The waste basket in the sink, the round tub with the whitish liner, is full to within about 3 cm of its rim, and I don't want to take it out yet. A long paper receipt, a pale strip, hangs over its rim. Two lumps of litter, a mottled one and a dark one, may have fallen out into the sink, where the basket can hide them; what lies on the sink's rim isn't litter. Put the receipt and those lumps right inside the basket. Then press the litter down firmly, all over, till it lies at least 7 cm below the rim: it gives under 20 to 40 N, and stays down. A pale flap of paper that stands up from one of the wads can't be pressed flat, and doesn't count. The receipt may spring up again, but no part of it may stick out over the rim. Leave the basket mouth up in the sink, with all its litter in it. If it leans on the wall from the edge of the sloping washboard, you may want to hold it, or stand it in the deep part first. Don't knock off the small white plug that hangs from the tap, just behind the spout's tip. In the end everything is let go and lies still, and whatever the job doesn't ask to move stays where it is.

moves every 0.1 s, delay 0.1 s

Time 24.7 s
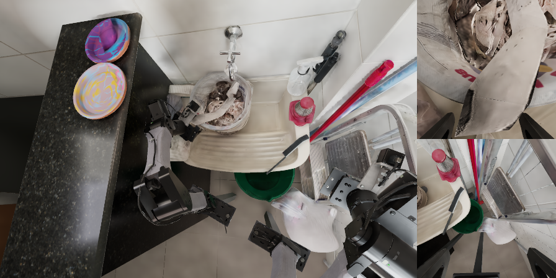C570 R558641254523588541589497455092 L436699316530589535575501434075

L500500497
L500500498
L500500498
L500500498
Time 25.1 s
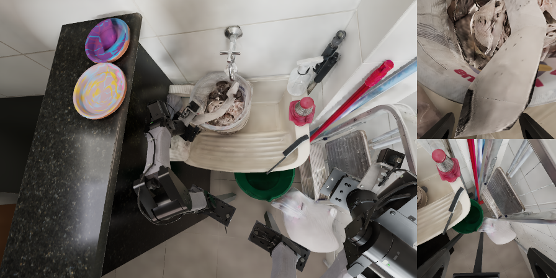C570 R558641254523588541589497455092 L436699316530589535575501433075

L500500498
hold
hold
hold
hold
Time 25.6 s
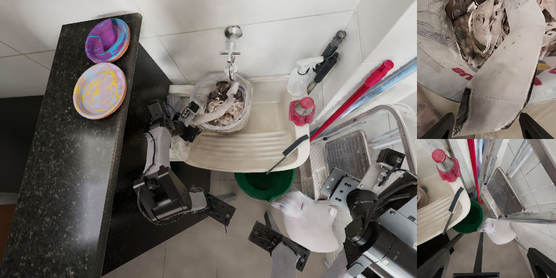C570 R558641254523588541589497455092 L436700316531589534575500433075

hold
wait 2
L500499501501499500495
L500499501501499500495
L500499501501499500492
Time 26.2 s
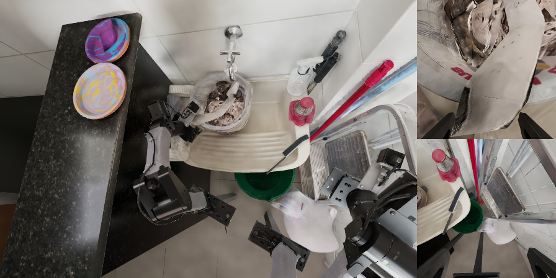C570 R558641254523588541589497455092 L436700316531589534575499433071

L500499501500499500492
L500499501501500500492
L500499501501500500492
L500499501501500500492
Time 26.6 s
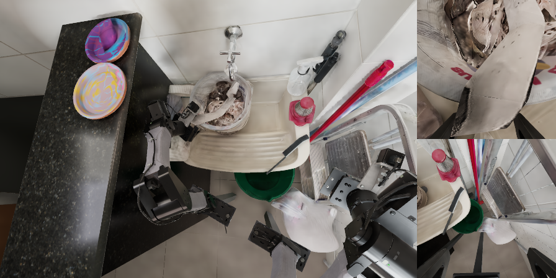C570 R558641254523588541589497455092 L436700316531589534575499433059

L500499501501500500492
L500499501501500500492
L500499501501500500492
L500499501500500500492
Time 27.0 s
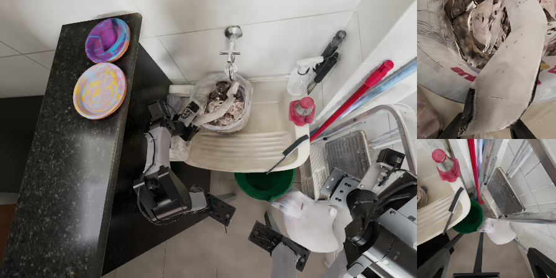C570 R558641254523588541589497455092 L436700316531589534575499433048

L500499501500500500492
L500499501500500500492
L499499501500500501492
L500499501500500501495
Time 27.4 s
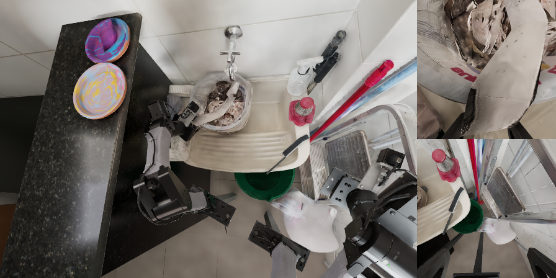C570 R558641254523588541589497455092 L436700316531589534575499433045

L499499501500500501506
L500494501499496501500
L501489501498493502500
L502475501493483504500
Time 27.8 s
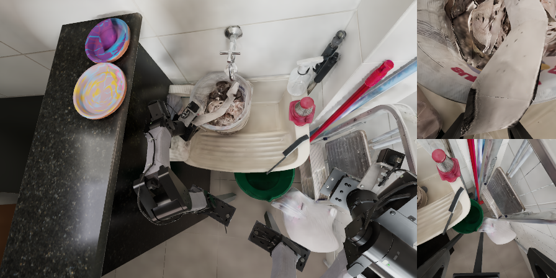C570 R558641254523588541589497455092 L436700316531589534576498435045

L502461500489475507500
L506447501486466509500
L507441498482459509500
L509445500482457508500
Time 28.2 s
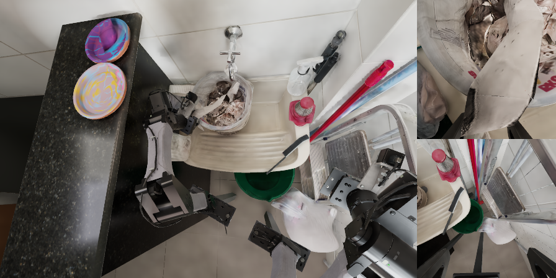C570 R558641254523588541589497455092 L438686319518593531590498456044

L509452502482458507500
L509471503480461505500
L510484505479464505500
L514491514484469505500
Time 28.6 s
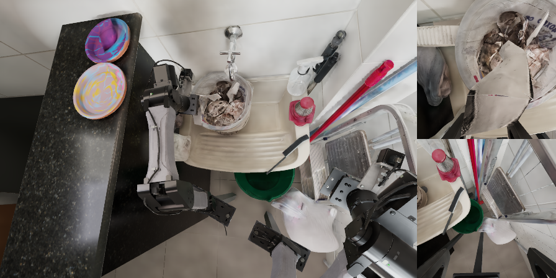C570 R558641254523588541589497455092 L444668327507596527599496488044

L518492523490473505500
L517497525494478505500
L515501526497482505500
L508505516497486506500
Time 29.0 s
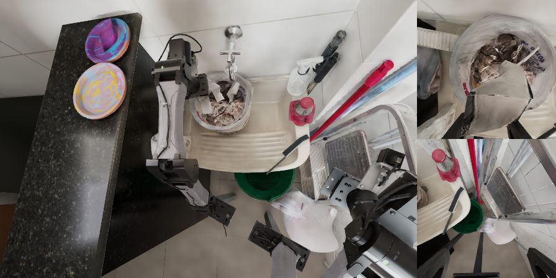C570 R558641254523588541589497455092 L453664338503597525600495508044

L503505510497490506500
L497505502497493506500
L495505500497495506500
L495506498497497506500
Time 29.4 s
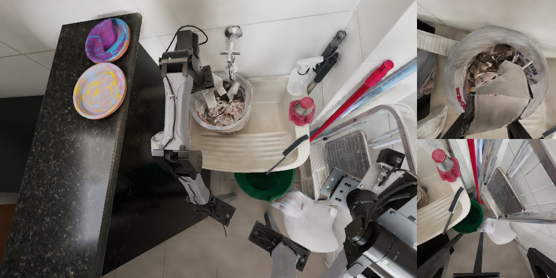C570 R558641254523588541589497455092 L454664341501597525599495515044

L495506498497498506500
L495506499498498506500
L495506499498499506500
L496505500498499505500
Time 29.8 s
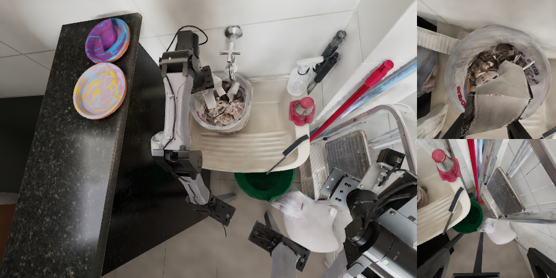C570 R558641254523588541589497455092 L454664341499597524599497516044

L497505499498499504500
L498503500
hold
hold
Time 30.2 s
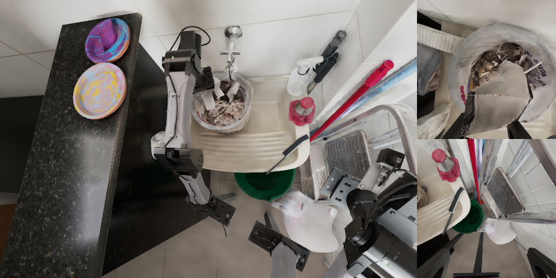C570 R558641254523588541589497455092 L453666341495597522599501517044

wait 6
L501503501500501499500
L501506501501502499500
L502515504503504499500
L503523506504506499500
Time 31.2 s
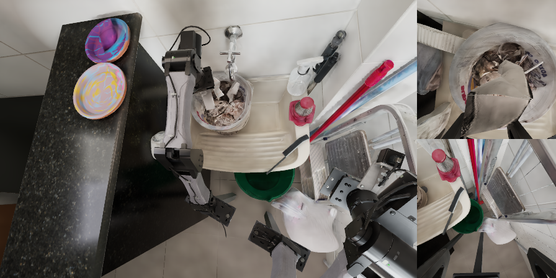C570 R558641254523588541589497455092 L453668340494598520599502517044

L504527513510508499500
L506521520517511498500
L507519524520512498500
L508518527522512497500
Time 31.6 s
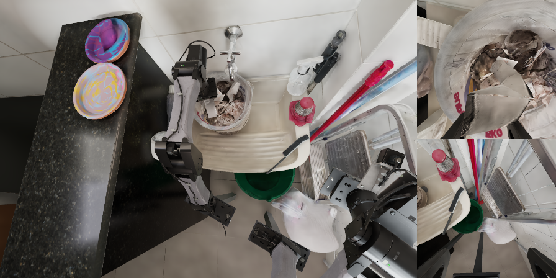C570 R558641254523588541589497455092 L453684339494598518599504512044

L509519528520510497500
L509519525519509497500
L510518523517509497500
L509521517514508497500
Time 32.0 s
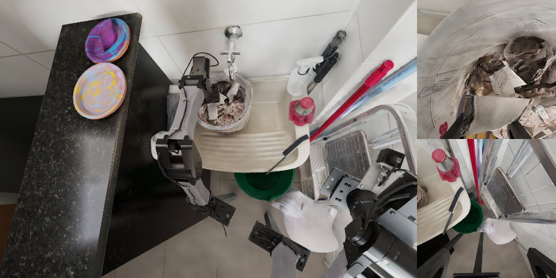C570 R558641254523588541589497455092 L453697343496596528600503507044

L508523512510507497500
L508529508507507498500
L507538502502507498500
L507542500500506498506
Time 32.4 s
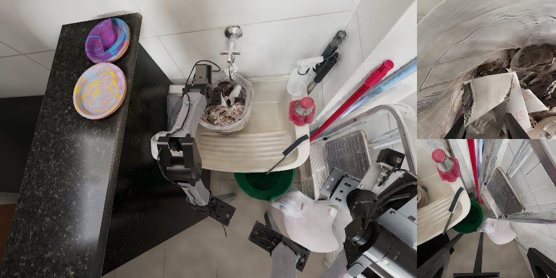C570 R558641254523588541589497455092 L453704344496595532600503504041

L507542499498506497500
L500500500500500500506
L500500500
L500500499500500500506
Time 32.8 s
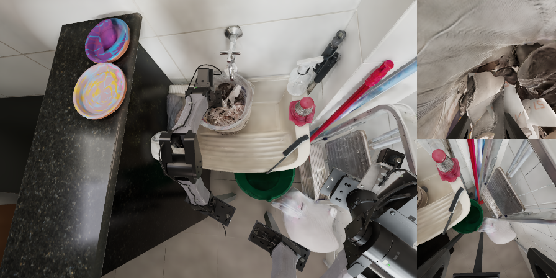C570 R558641254523588541589497455092 L453707345496595532600503504038

L501503499
L501503499
L502503499
L502503499
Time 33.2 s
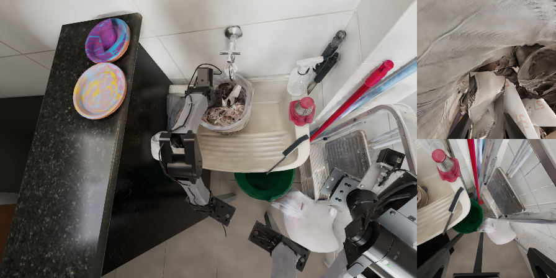C570 R558641254523588541589497455092 L453707345496595532600503504037

L502503499500501499506
L502503499
L502503499
L502503499
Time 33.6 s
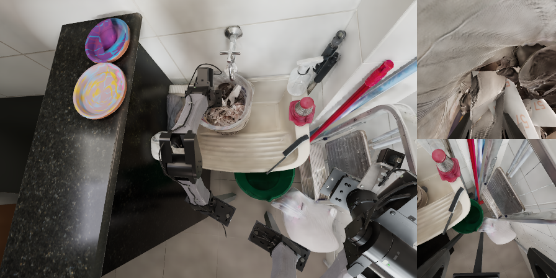C570 R558641254523588541589497455092 L453707345495595532600504504035

L502503499
L501503499
L502502499
L502502499
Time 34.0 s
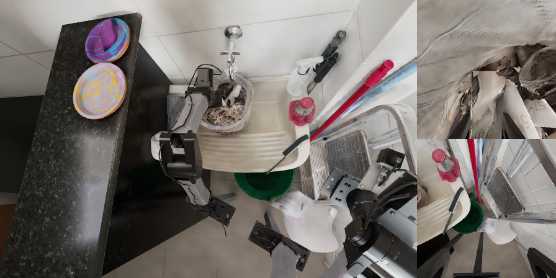C570 R558641254523588541589497455092 L453707345495595532600504504035

L502501499
L501501499
L501500499499500499525
L501500499499500499525
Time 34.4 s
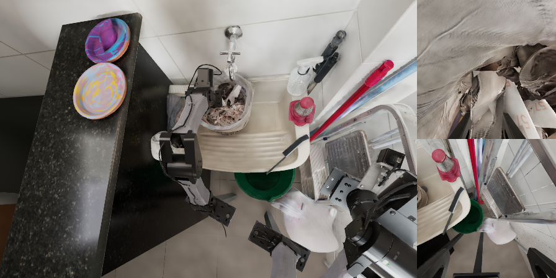C570 R558641254523588541589497455092 L453708345495595532600504504045

L502500498499500499515
L502499498
L502496498
L502493498
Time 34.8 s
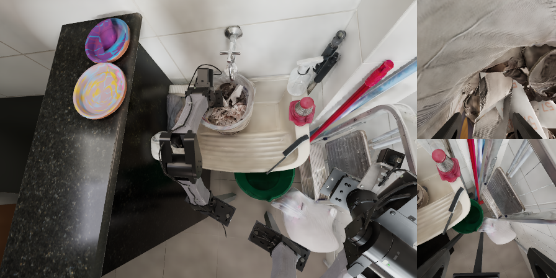C570 R558641254523588541589497455092 L453708345495595532600504504059

L502482497
L502471496
L504460492499507500500
L506450489498513500500
